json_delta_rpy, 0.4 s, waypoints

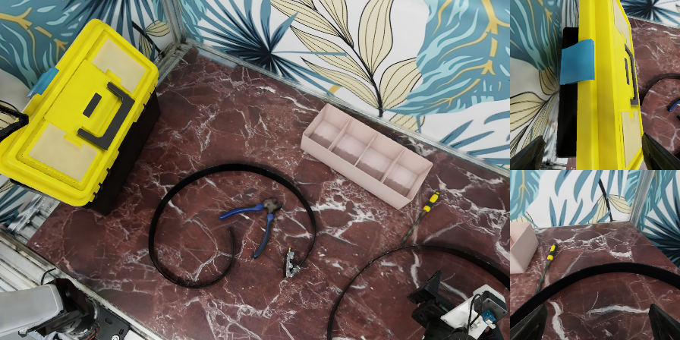R 385 -326 103, 91 -23 -33, -23 -97 5, 93. L 228 486 318, 62 4 -78, 18 -98 10, 89. Camera 166 -20 748, 36 21 -91, 48 -88 -1

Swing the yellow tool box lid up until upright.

{"left": {"position": {"x": 23.4, "y": -3.8, "z": -46.3}, "rotation": {"roll": -2.2, "pitch": 0.6, "yaw": -0.6}, "grip": 0.95}}
